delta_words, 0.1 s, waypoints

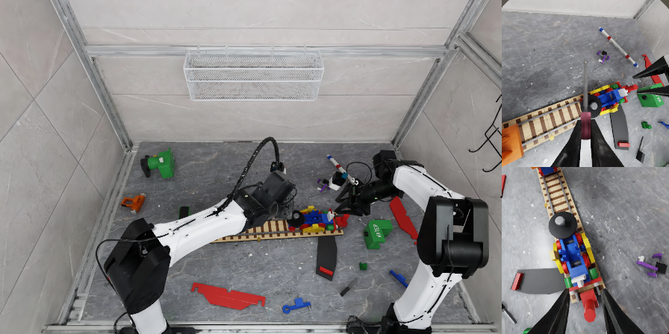R 289 775 486, -62 78 10, 25 7 97, 40. L 98 709 455, 38 72 58, 92 -26 -29, 12. Camera 888, 1 77 64, 100 -1 0

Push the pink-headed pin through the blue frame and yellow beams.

R right 4 down 10 near 5 tipaway 2 ccw 9 tipleft 6 open 1 L right 16 down 3 near 30 ccw 7 tipright 4 close 12
